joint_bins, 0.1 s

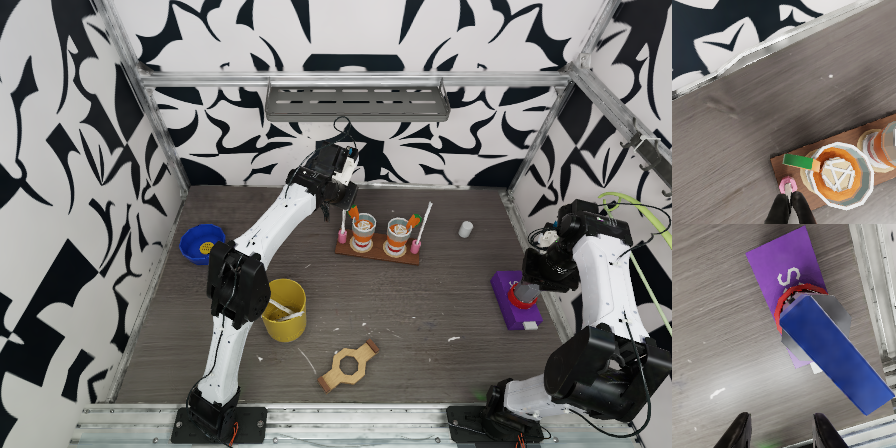R joints -22 82 80 -79 0 0, 250 -403 190, 16 -6 -98, -36 -93 0, 35. L joints -30 124 124 -45 0 1, 506 23 215, 60 -32 -73, -49 -87 -1, 4. Camera -151 59 883, 64 -1 -77, -1 -100 1

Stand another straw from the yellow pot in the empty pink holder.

128 128 128 128 128 128 100 128 128 125 131 128 128 0
